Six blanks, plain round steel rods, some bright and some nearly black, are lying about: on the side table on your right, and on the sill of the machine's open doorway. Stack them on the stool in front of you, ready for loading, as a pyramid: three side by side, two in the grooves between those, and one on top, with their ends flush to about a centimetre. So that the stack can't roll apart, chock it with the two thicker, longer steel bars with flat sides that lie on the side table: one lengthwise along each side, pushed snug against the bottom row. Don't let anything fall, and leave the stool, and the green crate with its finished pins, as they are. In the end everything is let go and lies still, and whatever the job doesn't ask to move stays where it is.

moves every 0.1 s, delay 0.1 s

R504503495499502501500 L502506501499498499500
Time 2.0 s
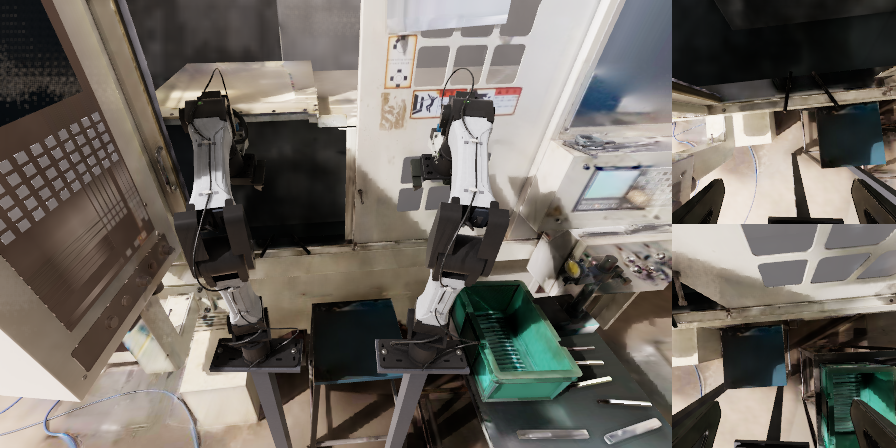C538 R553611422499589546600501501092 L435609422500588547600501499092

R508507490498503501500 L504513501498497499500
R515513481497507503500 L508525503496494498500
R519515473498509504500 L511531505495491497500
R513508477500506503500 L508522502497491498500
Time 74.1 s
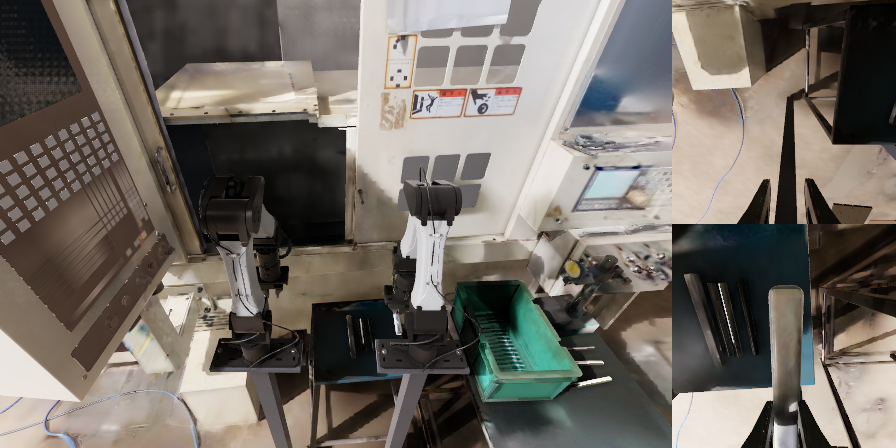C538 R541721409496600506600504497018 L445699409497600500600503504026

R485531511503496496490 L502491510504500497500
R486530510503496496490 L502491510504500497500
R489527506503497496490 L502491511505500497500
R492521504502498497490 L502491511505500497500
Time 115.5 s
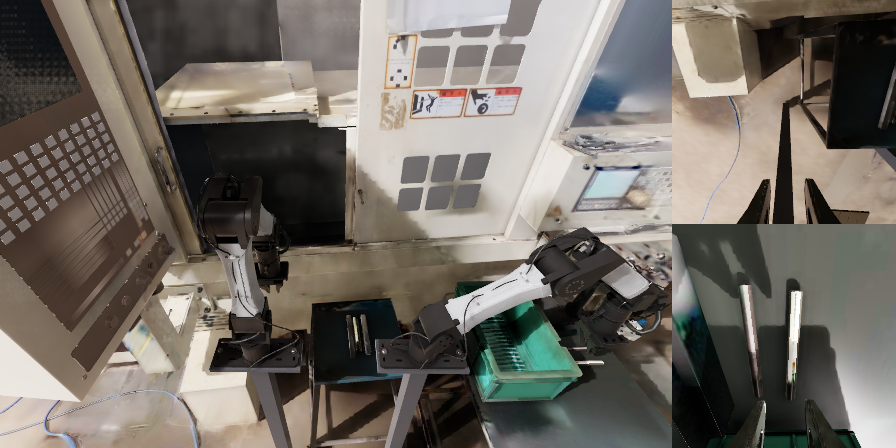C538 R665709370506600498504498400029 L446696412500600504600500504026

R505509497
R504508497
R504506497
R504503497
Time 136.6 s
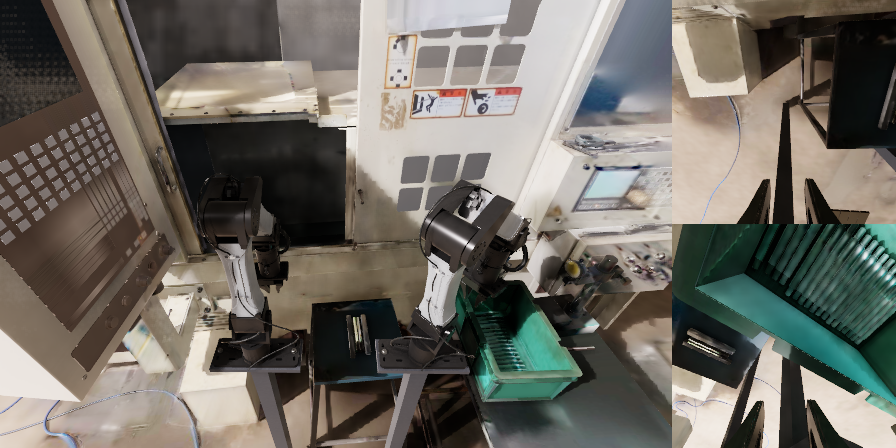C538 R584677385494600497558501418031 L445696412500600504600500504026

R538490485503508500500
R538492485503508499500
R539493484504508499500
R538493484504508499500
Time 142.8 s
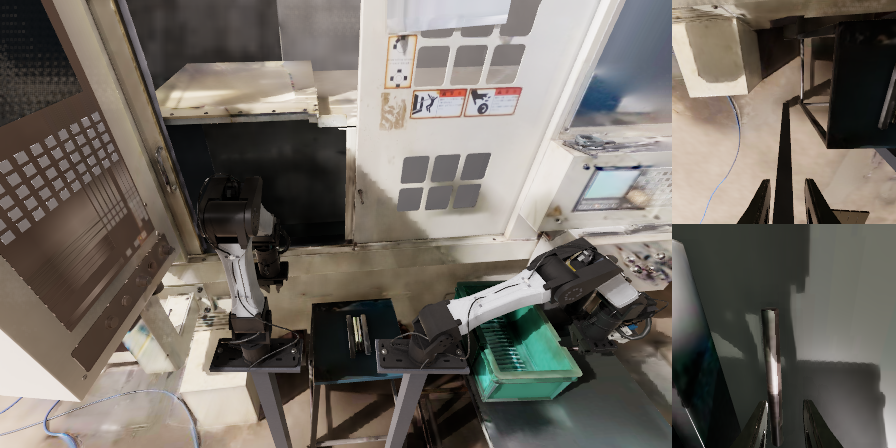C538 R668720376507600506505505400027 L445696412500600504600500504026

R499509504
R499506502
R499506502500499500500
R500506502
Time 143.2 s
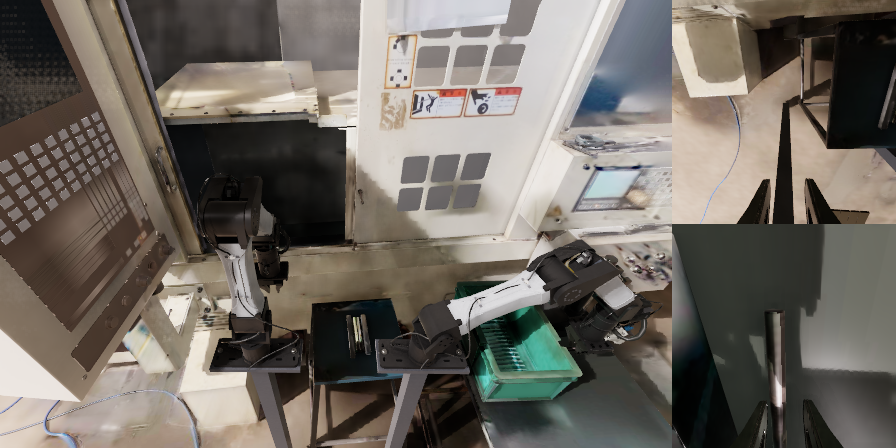C538 R668723378507600506506505400027 L445696412500600504600500504026

R499506502
R498504501
hold
hold
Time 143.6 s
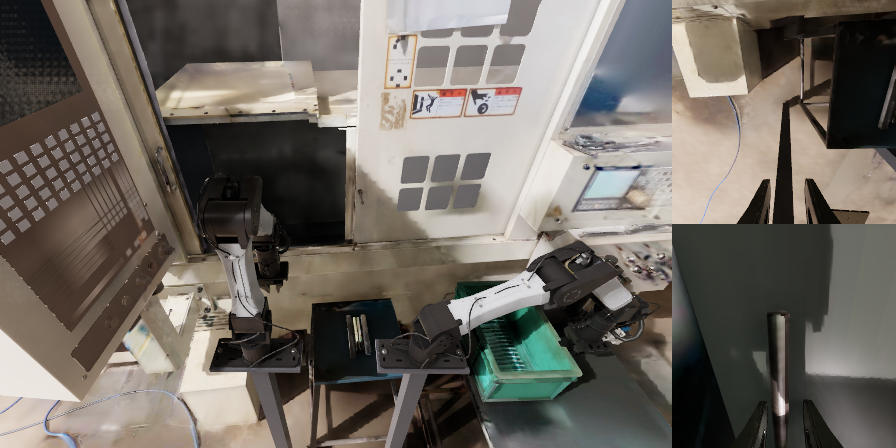C538 R668724378507600506506505400027 L445696412500600504600500504026

hold
R500500500500499500473
R500500500500499500473
R500500500500499500489
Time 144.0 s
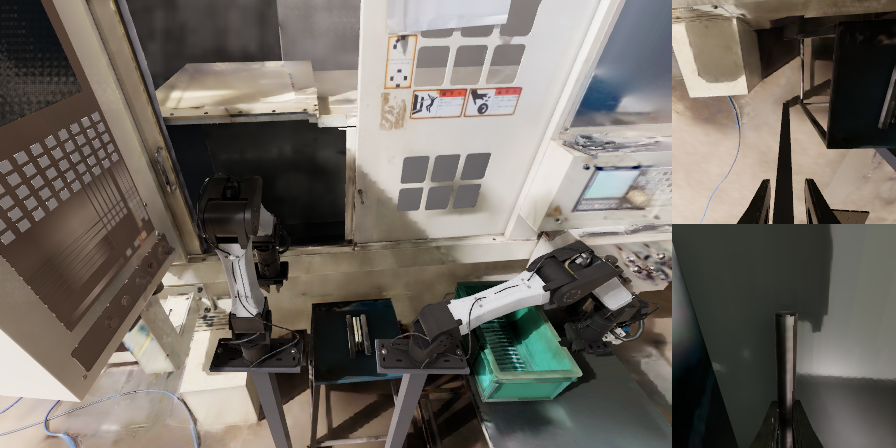C538 R668724378507600506506505400012 L445696412500600504600500504026

R500500500500499500489
R500500500500499500489
R504490497500500499490
R508479495501501497490
R504461486501502498490
R500443476501503499490
R498422472502502497490
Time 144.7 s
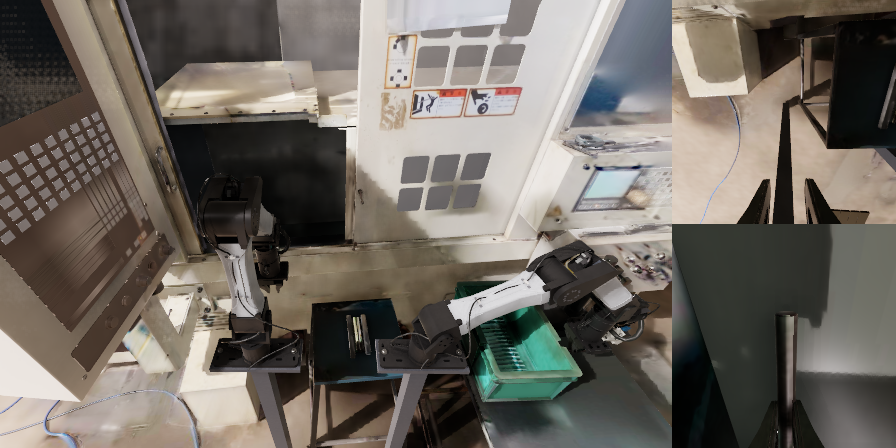C538 R665722377503600505506505400012 L445696412500600504600500504026

R505431476502502494490
R504428477503501493490
R490429481502498495490
R478424482502497496490
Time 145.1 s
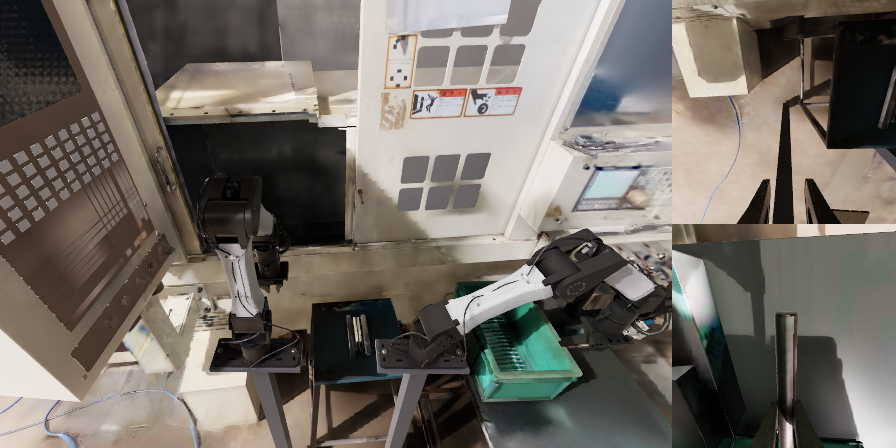C538 R666705371508600505503505400012 L445696412500600504600500504026

R474418487501495493490
R471416492499494491490
R461423500497493491490
R454432505494492492490
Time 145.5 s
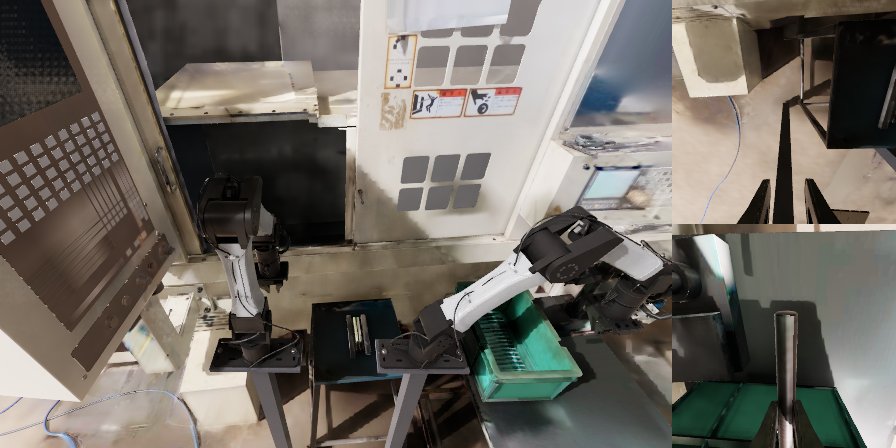C538 R657680368513599505507504400012 L445696412500600504600500504026

R453448511493492494490
R456460514493492495490
R460469511493493496490
R458475509493494496490
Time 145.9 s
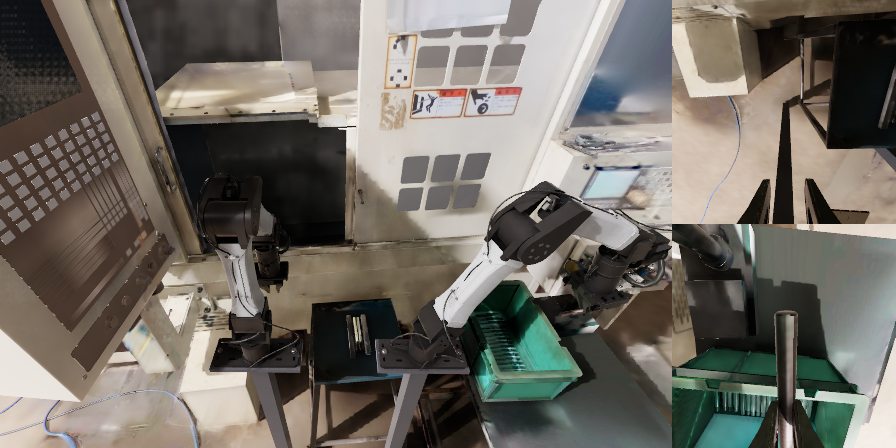C538 R644667374517599500517497402012 L445696412500600504600500504026

R458478509493494495490
R458479510493495495490
R459483511494494495490
R458488511494494496490
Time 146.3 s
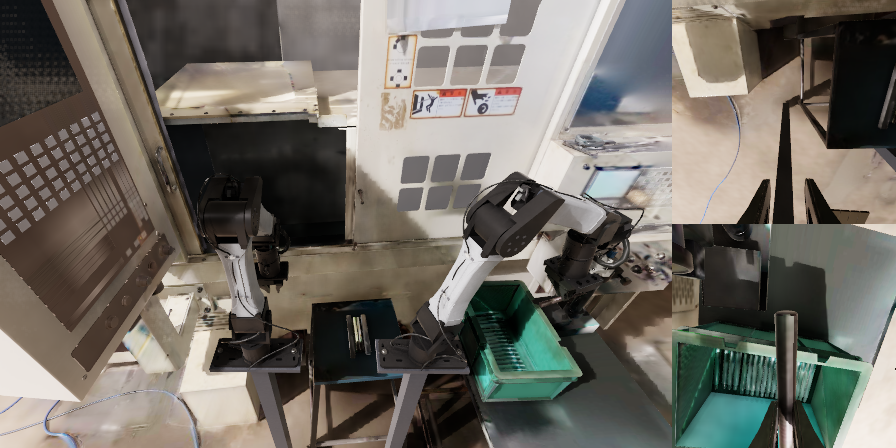C538 R633663379520598495525490404012 L445696412500600504600500504026

R457491510494494496490
R458495510494494496490
R458497510494493496490
R460499510495493496490
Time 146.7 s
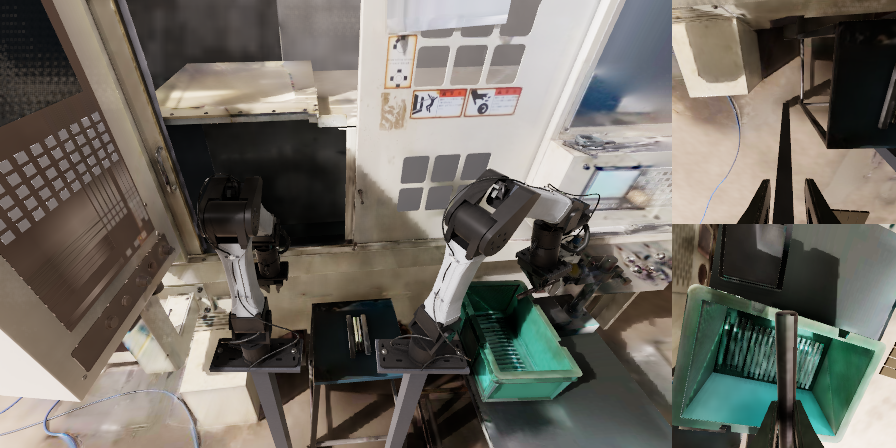C538 R619662385523597492535484408012 L445696412500600504600500504026

R461502510495493496490
R462503510496493495490
R463504510496492495490
R463506509497492495490
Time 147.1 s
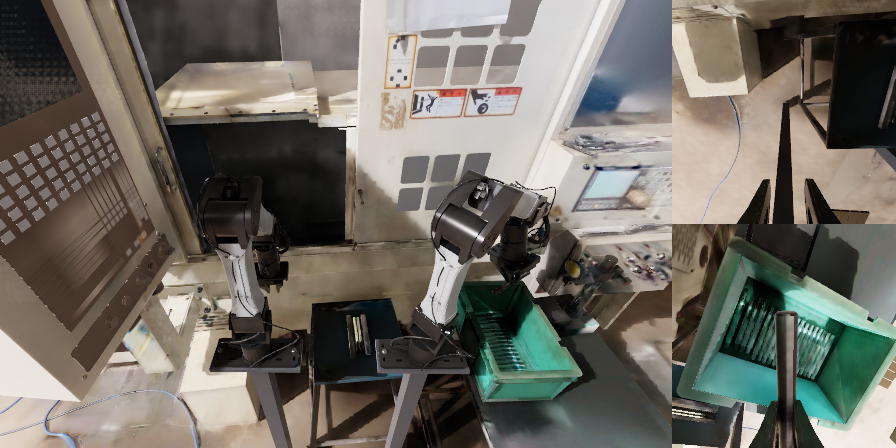C538 R606665392525596489546478414012 L445696412500600504600500504026

R464508509498491495490
R465509508498492495490
R465510507499491496490
R465511507500491496490
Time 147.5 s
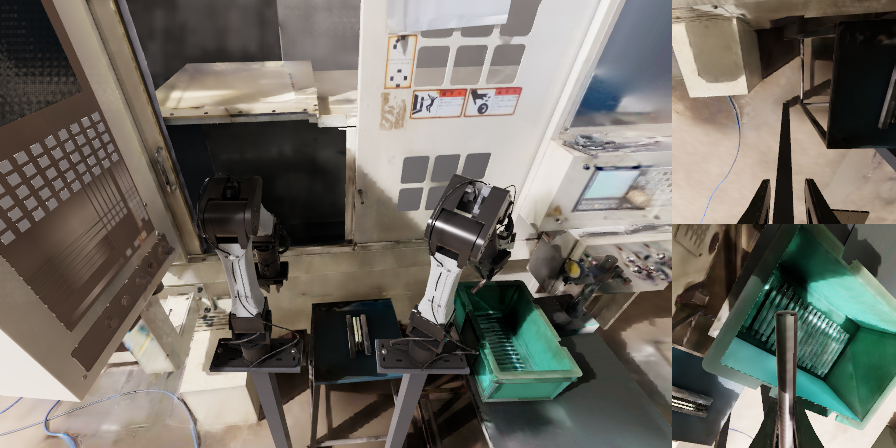C538 R592669399530595491558474423012 L445696412500600504600500504026

R466511506500491496490
R466513506500491496490
R466515505500490497490
R467515504501491497490
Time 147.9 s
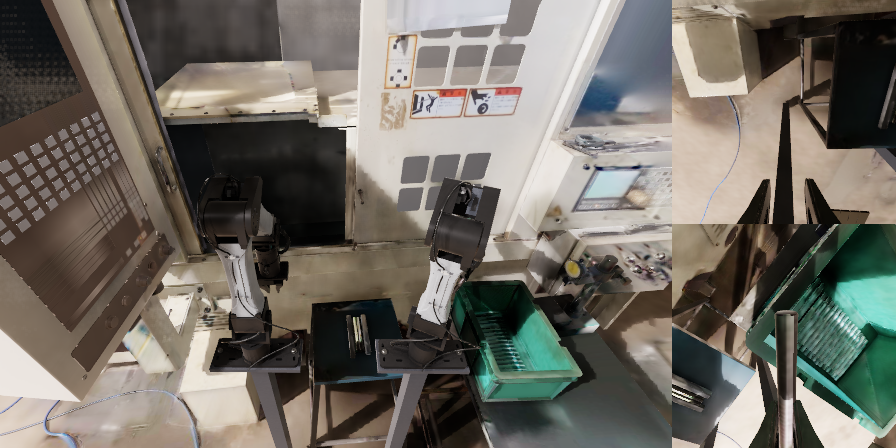C538 R582674404532595494567473431012 L445696412500600504600500504026

R468517502501491498490
R468519502501491499490
R469520500500491499490
R469523499499491500490
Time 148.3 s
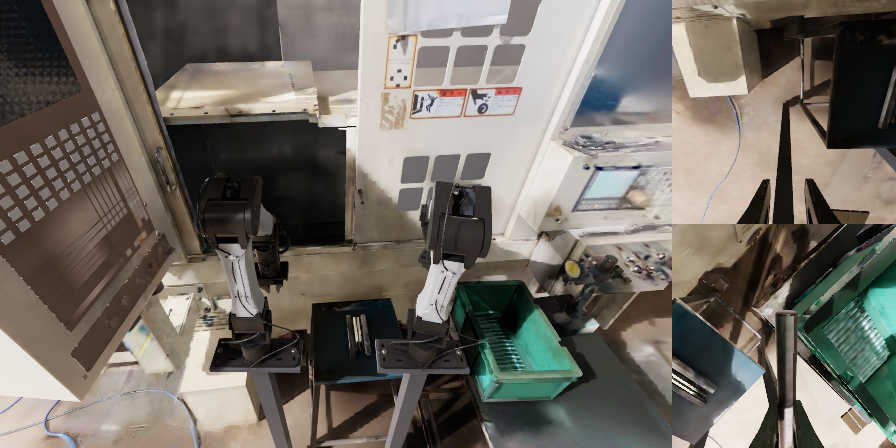C538 R570680409533594502576474441012 L445696412500600504600500504026

R468527497498490501490
R469528496497491501490
R469528494497491502490
R469529494497491503490
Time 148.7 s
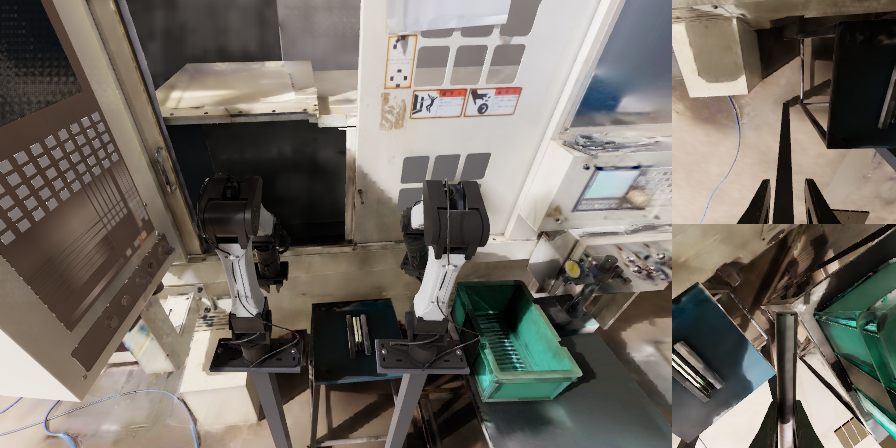C538 R558689413532594507585475453012 L445696412500600504600500504026

R469529493497491504490
R468530492496491505490
R468531491496491506490
R469530490496491506490
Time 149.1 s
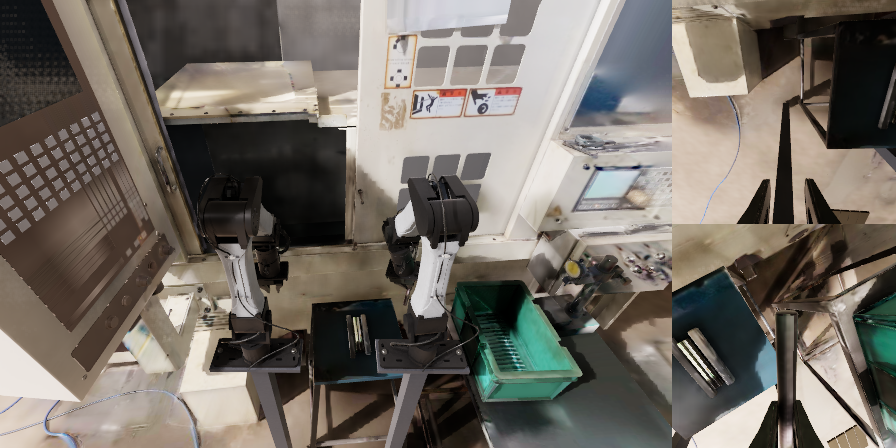C538 R547698415528595511591478464012 L445696412500600504600500504026

R470531489495491506490
R470531488495491506490
R471531488494491506490
R471531488494491507490
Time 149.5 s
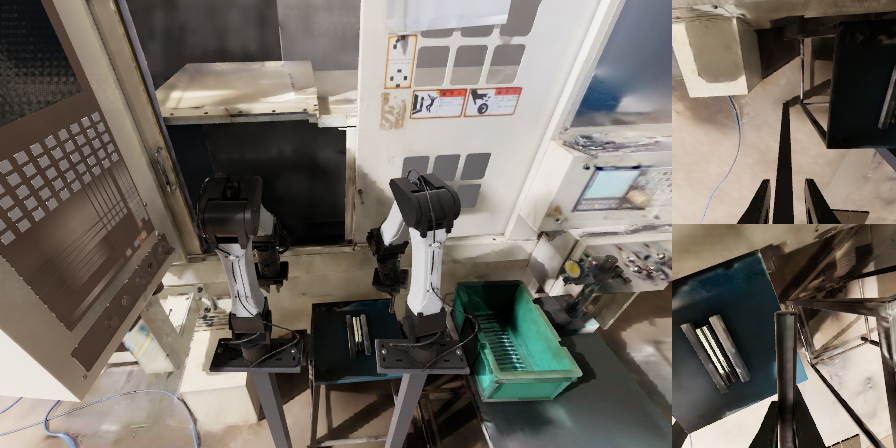C538 R536708415521597512595482476012 L445696412500600504600500504026

R471531489495491507490
R470529493496490508490
R470529494496490508490
R469530497496489509490
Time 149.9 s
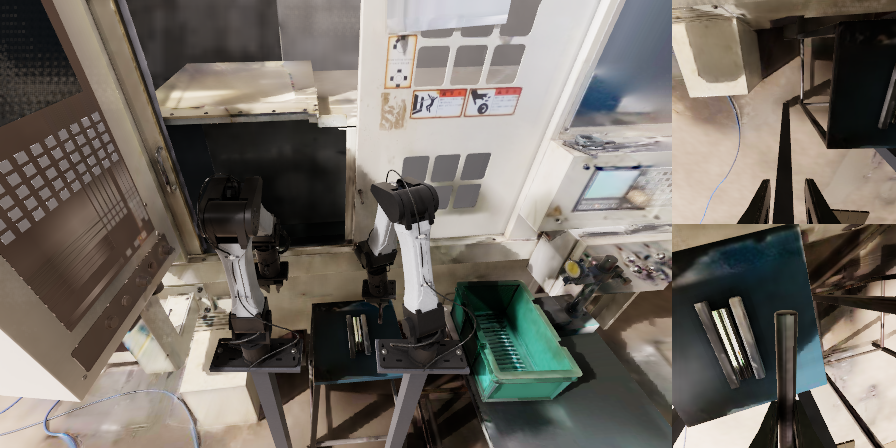C538 R528718414515598510598486485012 L445696412500600504600500504026

R469529498497489509490
R473529497497489508490
R478527496497490507490
R483524496497492506490
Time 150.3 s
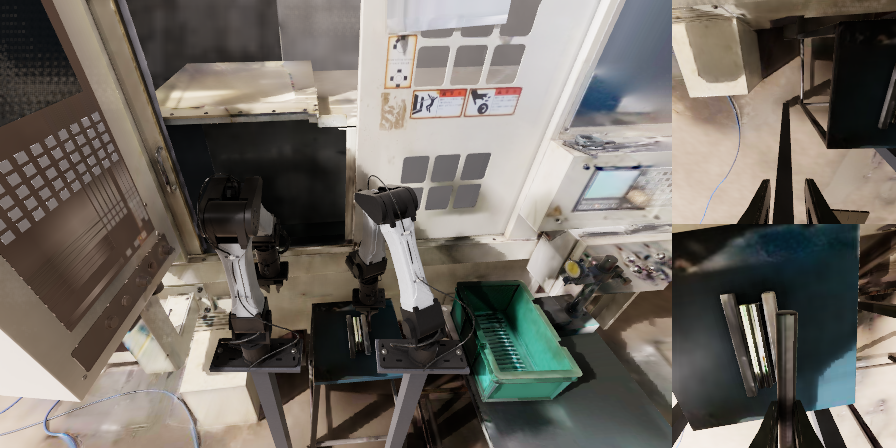C538 R519729414507599510600493495012 L445696412500600504600500504026

R486519495497493505490
R487514496497494505490
R490511496498495504490
R493510497498496503490
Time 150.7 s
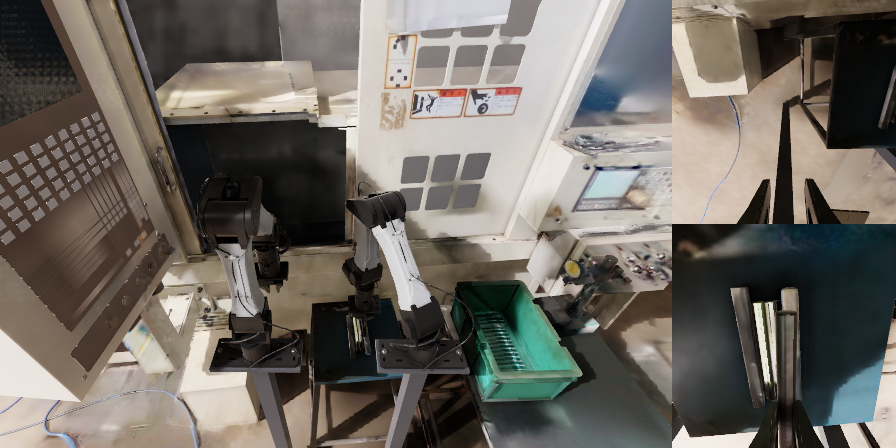C538 R516736414503600509600497500012 L445696412500600504600500504026

R495508496498497502490
R495507496499497502490
R495507497499497502490
R496507496499497502490
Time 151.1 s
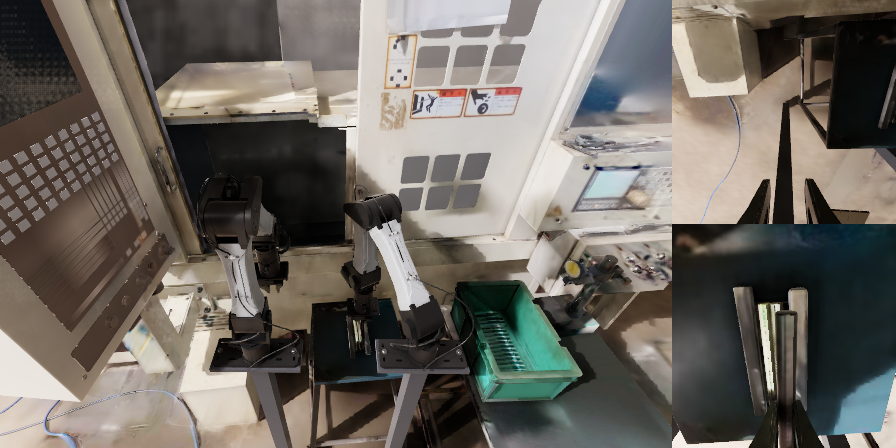C538 R515740414502600509600497502012 L445696412500600504600500504026

R496506496499497502490
R497503496498497502490
R497500496498498502490
R497498497499498502490
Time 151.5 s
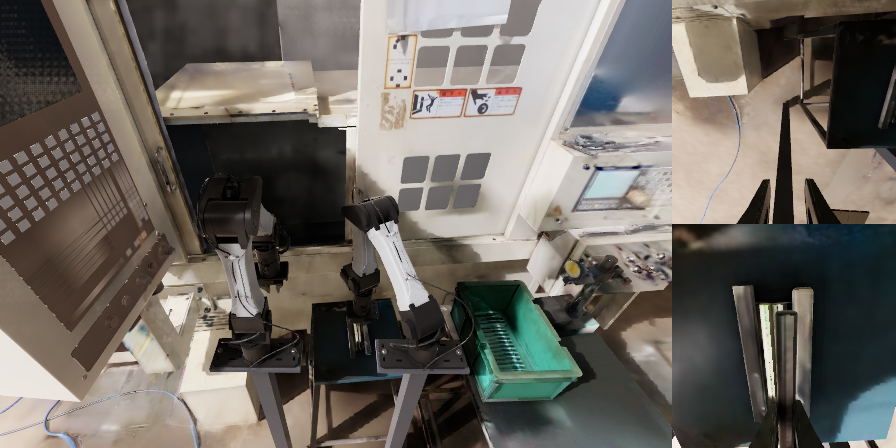C538 R514742414502600509600498503012 L445696412500600504600500504026

R498498496498498502490
R498498496498498502490
R498498496499498502490
R499498496
R499498496
R499498495
